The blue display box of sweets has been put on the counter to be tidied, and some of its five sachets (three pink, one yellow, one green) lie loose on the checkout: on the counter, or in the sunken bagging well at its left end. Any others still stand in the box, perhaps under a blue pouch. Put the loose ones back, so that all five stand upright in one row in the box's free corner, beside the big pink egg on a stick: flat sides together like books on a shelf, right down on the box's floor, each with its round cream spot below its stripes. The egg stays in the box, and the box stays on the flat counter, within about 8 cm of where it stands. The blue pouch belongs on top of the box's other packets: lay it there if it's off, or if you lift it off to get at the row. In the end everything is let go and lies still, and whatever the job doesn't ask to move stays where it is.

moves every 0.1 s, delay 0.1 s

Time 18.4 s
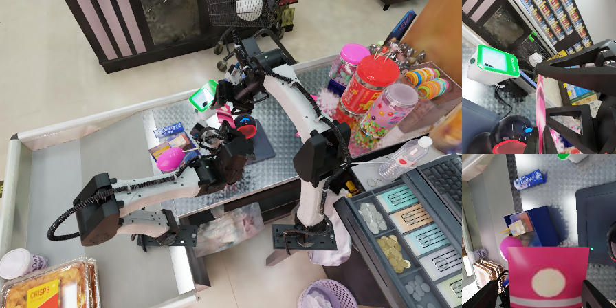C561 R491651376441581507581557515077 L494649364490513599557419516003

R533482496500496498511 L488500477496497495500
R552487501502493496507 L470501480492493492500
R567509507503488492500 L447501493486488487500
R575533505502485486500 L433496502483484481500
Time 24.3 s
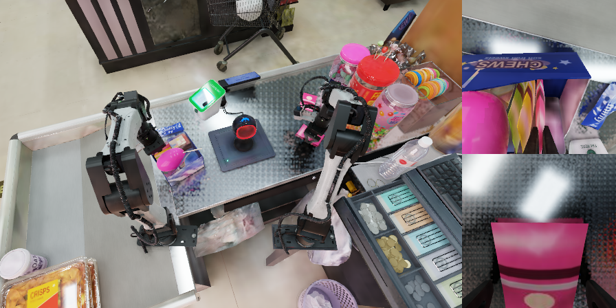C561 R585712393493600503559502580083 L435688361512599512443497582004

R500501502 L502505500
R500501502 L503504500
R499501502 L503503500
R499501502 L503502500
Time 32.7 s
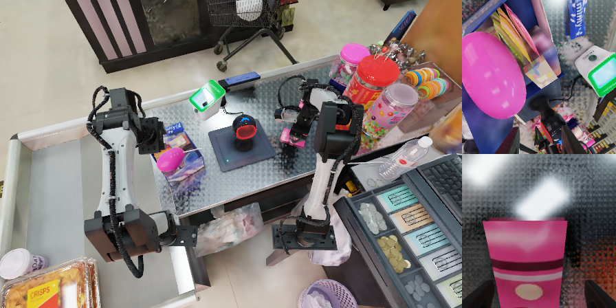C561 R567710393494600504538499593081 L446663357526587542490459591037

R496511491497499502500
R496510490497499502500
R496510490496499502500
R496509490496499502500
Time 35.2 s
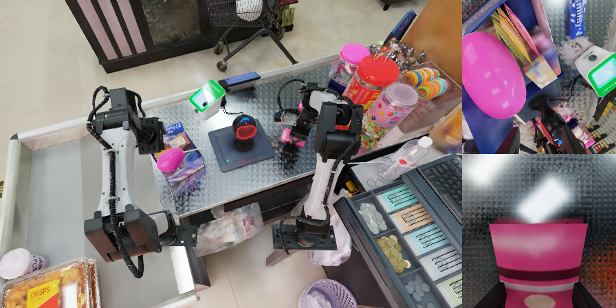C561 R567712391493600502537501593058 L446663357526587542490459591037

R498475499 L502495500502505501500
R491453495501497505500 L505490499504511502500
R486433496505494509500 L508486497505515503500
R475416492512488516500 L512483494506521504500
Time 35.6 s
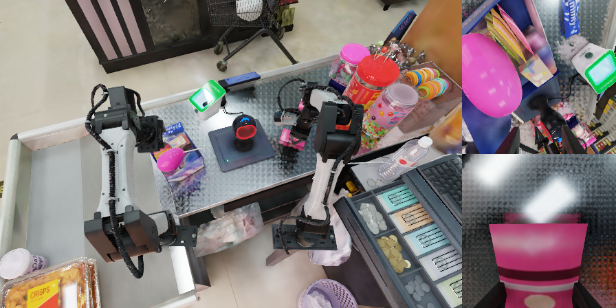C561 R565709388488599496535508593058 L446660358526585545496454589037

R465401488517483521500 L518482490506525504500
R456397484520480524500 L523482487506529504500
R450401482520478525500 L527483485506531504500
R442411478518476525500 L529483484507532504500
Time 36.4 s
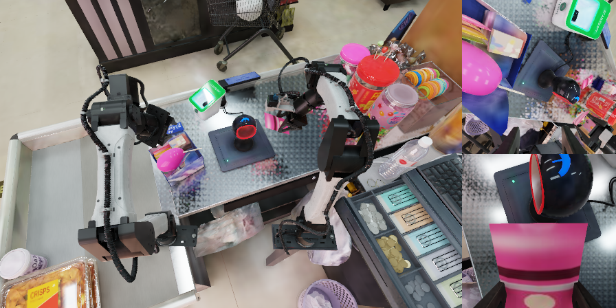C561 R534669376444583499492496600058 L458646355537581546546441567037

R417441474513474521500 L530483482509531503500
R416453475511475520500 L529484482508531504500
R416463478510476520500 L529485482508531504500
R420475483509479519500 L529489485507529503500
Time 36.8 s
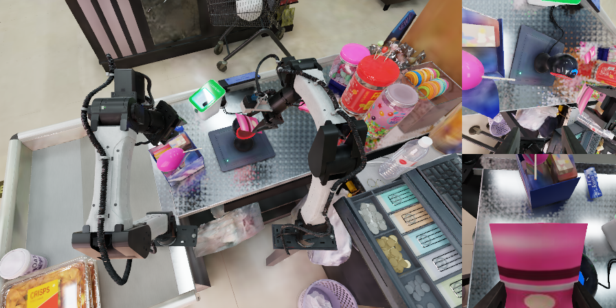C561 R508659367432571484466488593058 L466639352544578545566438543037

R424486491509481519500 L527495489505527503500
R440492500509487517500 L524508496501520501500
R454491505509491515500 L521516503499513500500
R473486507509497512500 L517518506498508499500
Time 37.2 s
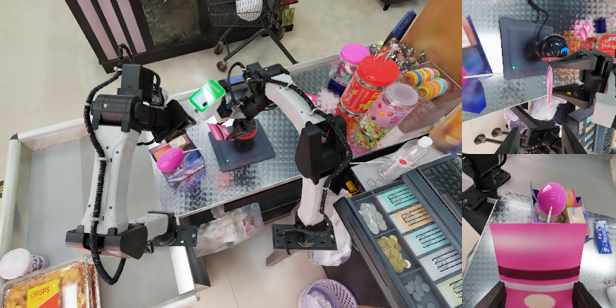C561 R488661361427562471450482585058 L472637350550577540575439524037

R485484507507499509500 L514520510497505499500
R492485506506501506500 L510515509498503499500
R493486504505501505500 L507512508498502499500
R494486504505501504500 L505512507497501499500
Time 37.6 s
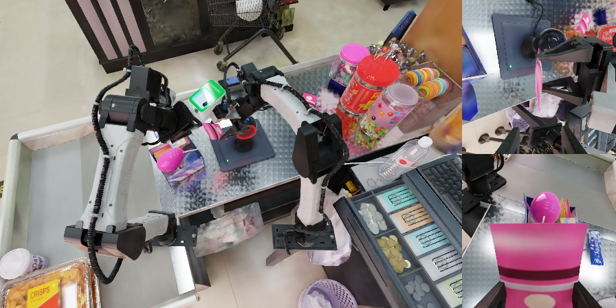C561 R486661362425560472451477584058 L475639351551576539576438521037

R494486503504501504500 L504512506496501499500
R495487501503501503500 L504512505496501499500
R496488500503500503500 L504512504496501499500
R498489499503500502500 L503510503496501499500
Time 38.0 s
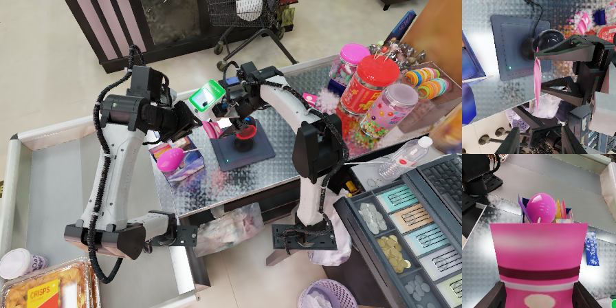C561 R484660363423558473452476584058 L475641352551577538576439522037

R500490499503500502500 L503505502
R501491499503500501500 L503501500
R501492499 L502500499
R501495499 L502500498
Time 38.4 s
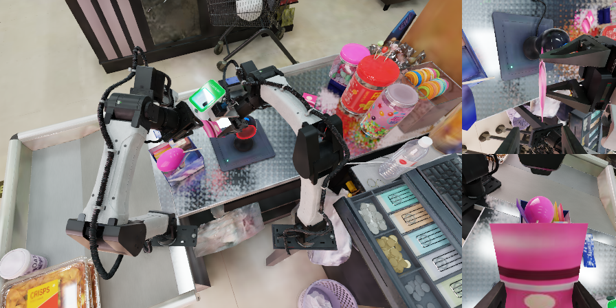C561 R484658363423558474452474584058 L475642353552577537576439522037

R500498500
hold
hold
hold
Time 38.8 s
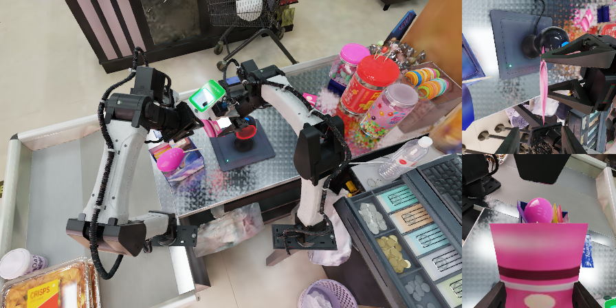C561 R484657363423558474452473584058 L476642353552577536575438522037

L505504503
L510509507
L513514511
L512515515
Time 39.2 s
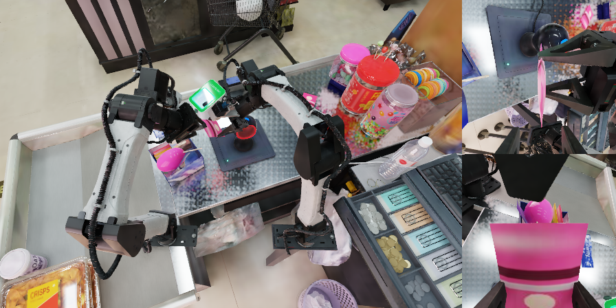C561 R484657363423558474452473584058 L479644353554577534575438521037

L508514518501497501500
L505513519502496502500
L501509516502496503500
L498505512502497503500
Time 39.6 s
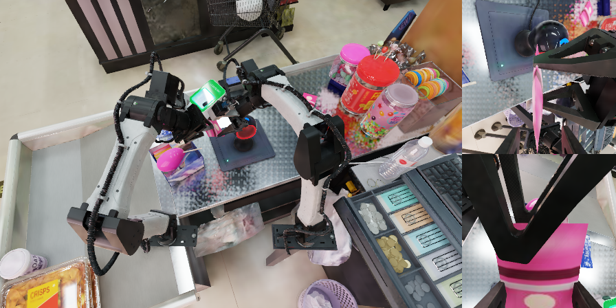C561 R484657363422558475452473583058 L483648356556576533574436521037

L496502509502497503468
L495502507502497503468
L495502506502497504486
L497500506502498502500
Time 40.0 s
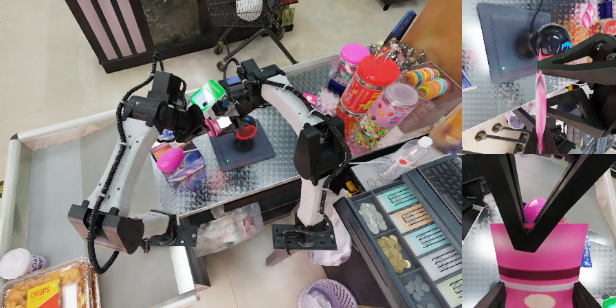C561 R484657363422558475452472583058 L482649357554577534575437522004

L497500506502498502500
L498500506502498502500
R500502499499500500517 L498500506502498502500
R500501499499500500517 L498500505502498502500
R500501499499500500510 L498499504
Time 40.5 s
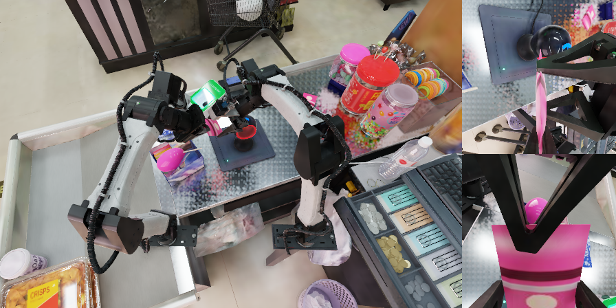C561 R484657363422558475452472583074 L482649358553577535575438522004

hold
hold
hold
R510494502499500500508 L492490493
R520488505499500500508 L485482487499499500500
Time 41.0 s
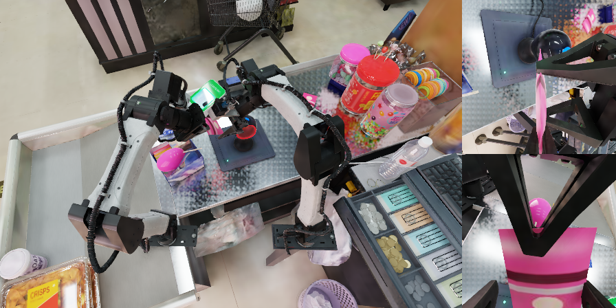C561 R484657363423558475452473583077 L482649358552577536575438522004

R539484517496508499511 L469480489495486498500
R554488527492517497507 L454483491490474496500
R564504537485529495500 L446494494485463494500
R563512542481537494500 L446499494482458492500
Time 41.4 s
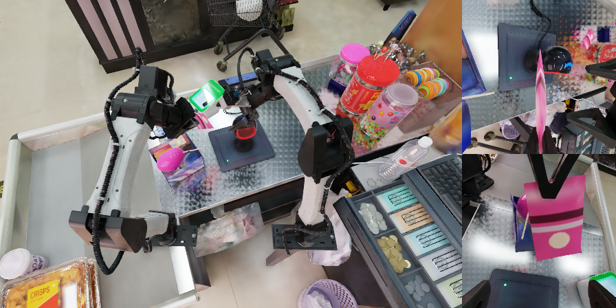C561 R498651372420558485465474590087 L469645361544578544567438541004

R562518544479542493500 L447502495481454492500
R563521547480546492500 L447503496481452491500
R566521551482548491500 L447508497480452491500
R569521555483550491500 L447514498478451491500
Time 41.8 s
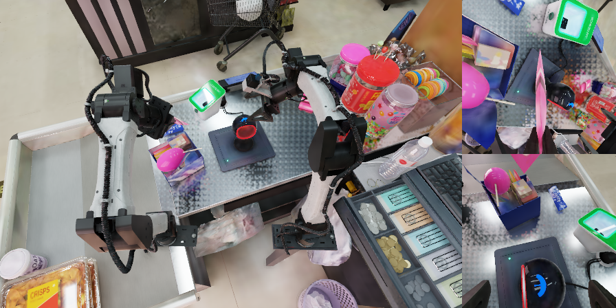C561 R516656385422562505505498600087 L451646363527582551534443575004

R570524557484550491500 L449521497475451491500
R572529557484551491500 L451524495475451491500
R573537558484552491500 L456529491473451490500
R575545560484553491500 L459533487472451489500
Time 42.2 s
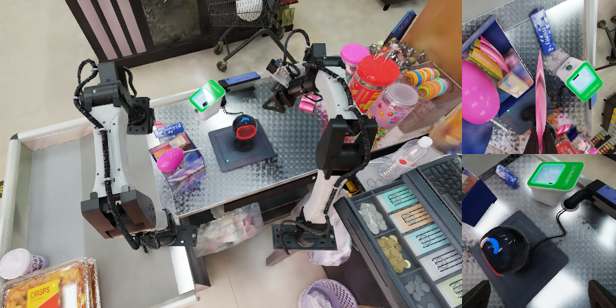C561 R535660400435570530551510586087 L434654366511590542488460591004

R576553562485554491500 L475536485472457489500
R578554562486555490500 L489537484472462488500
R579549563490555489500 L508527485477474490500
R581544564493556488500 L519520485481483491500
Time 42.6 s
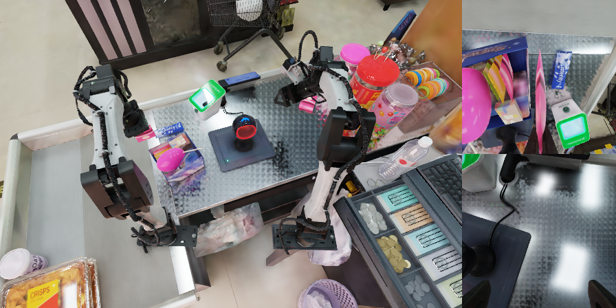C561 R553676414459582540585519549087 L427665367507597525451482585004

R583543562495557487500 L518510483486491493500
R584545558496558487500 L514505481489495495500
R580543551497555487500 L508503480490496496500
R576542543498553487500 L507503480490498496500
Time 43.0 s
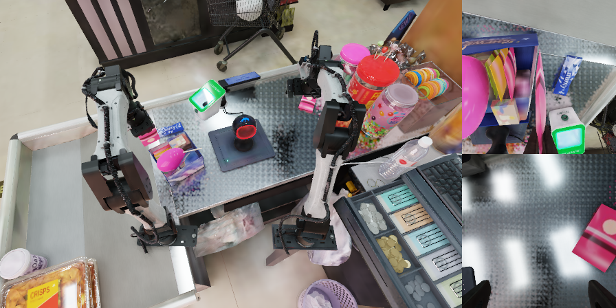C561 R570688431488588546599513502087 L430667368508597522444486582004

R564533531499543488500 L507503480490499496500
R553526519499535489500 L507503480490500496500
R540519506498524491500 L506502481491500497500
R531514501498516492500 L506501485493500497500
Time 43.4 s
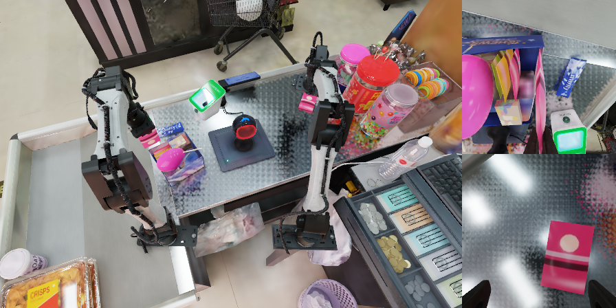C561 R581695441508588547596506471087 L430668366509598518443490582004

R525513499498511493500 L505500488495500498500
R523513500498508494500 L504499493497500498500
R522512501499507494500 L503499496
R521513501499507494500 L502499499
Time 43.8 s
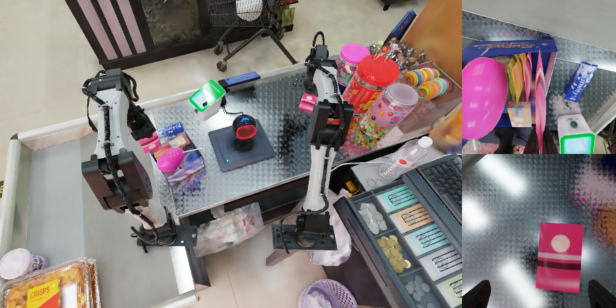C561 R582694440511588546594505467087 L431668363511598514443495582004

R519513500499506494500
R515509501500504495500 L501499501
R509503503501502497500 L501499501
R504500504
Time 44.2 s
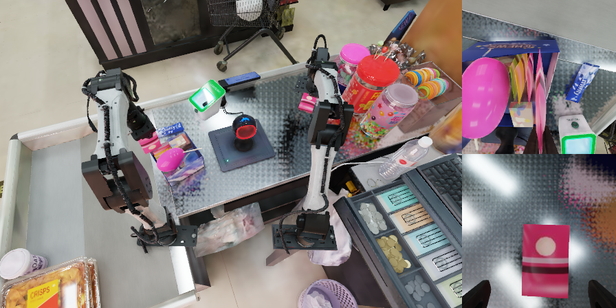C561 R587698440517589543593500462087 L431668363511599513443495582004

R500501503
R499500503
R498499502
R498499501
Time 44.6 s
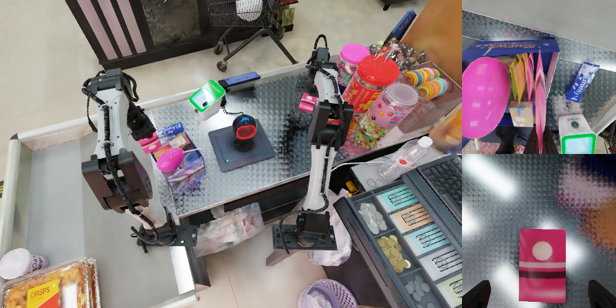C561 R587698440518588544592500462087 L432668363511598514443495582004

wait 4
R499502501 L504500503
R500504501500500499500 L509500506
R501508503 L513501508502501500500
R503512504500500498500 L514502509
R505518504499500497500 L510507509
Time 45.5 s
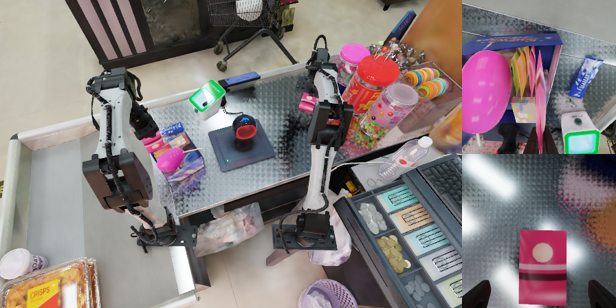C561 R588699441518588544592500462087 L435668364512598513445495583004

R506522505499501496500 L507511508503498500500
R506521505499500495500 L503518508
R507518506500500495500 L501524506
R506513505501500495495 L500526505500499499500
